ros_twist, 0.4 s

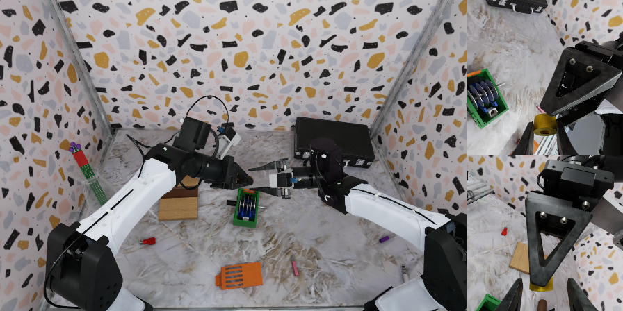R 296 6 264, 8 98 -18, 78 5 63, 46. L 294 31 262, 14 -83 -54, -49 -53 69, 23. Camera -136 88 848, 66 -4 -75, -2 -100 3

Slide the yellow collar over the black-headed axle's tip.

right_twist: {linear: {x: -0.002, y: -0.001, z: 0.001}, angular: {x: 0.00, y: 0.00, z: 0.00}}
right_gripper: {position: 0.046}
left_twist: {linear: {x: 0.000, y: 0.000, z: 0.000}, angular: {x: 0.00, y: 0.00, z: 0.00}}
left_gripper: {position: 0.000}
